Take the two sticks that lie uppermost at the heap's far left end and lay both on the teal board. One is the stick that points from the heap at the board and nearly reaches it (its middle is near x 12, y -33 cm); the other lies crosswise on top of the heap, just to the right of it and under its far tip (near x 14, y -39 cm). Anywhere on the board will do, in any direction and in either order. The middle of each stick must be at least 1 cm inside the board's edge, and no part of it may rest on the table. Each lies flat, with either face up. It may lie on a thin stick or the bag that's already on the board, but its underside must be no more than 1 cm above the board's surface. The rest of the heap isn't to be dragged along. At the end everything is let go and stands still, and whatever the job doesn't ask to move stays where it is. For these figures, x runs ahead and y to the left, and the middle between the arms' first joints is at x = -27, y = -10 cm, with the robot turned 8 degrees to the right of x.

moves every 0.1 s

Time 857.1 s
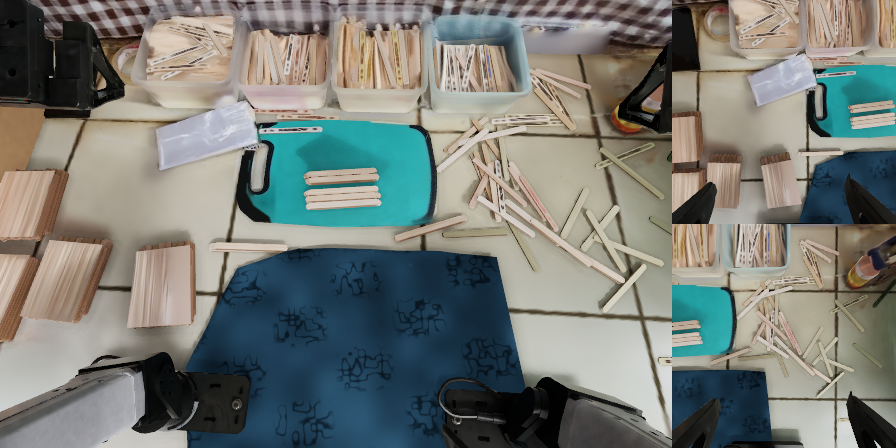C569 R573568301504589545600499493092 L435569312502589546600500497092

R497507504499503501489
R494514508498505502489
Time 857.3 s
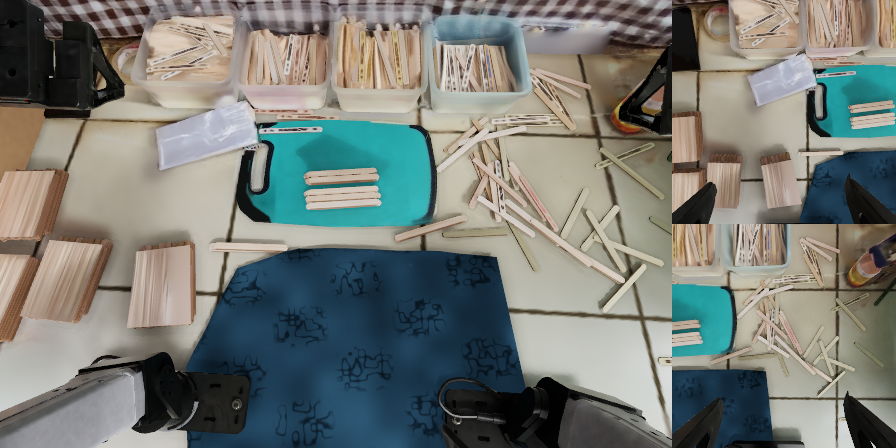C569 R572569301504590544600500492085 L435569312502589546600500497092

R490523514497510503483
R488530519496513503488
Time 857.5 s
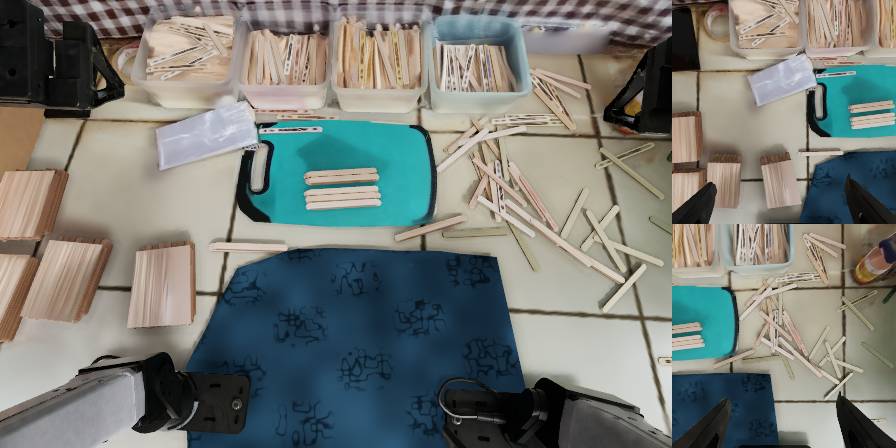C569 R570573304503591542599501489073 L435569312502589546600500497092

R490528517496514503494
R491529517496517503488
